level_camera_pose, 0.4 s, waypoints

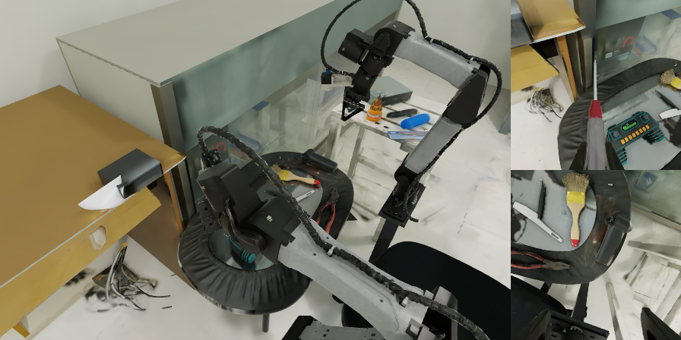R 275 524 845, -28 96 7, 25 0 97, 72. L -84 503 461, -35 52 78, 90 -3 43, 15. Camera 795, 0 67 74, 100 0 0
R569631461472596507525500597072 L479626365465552578590497543015

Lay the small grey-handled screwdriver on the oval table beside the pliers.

L509652375505549587600500495000
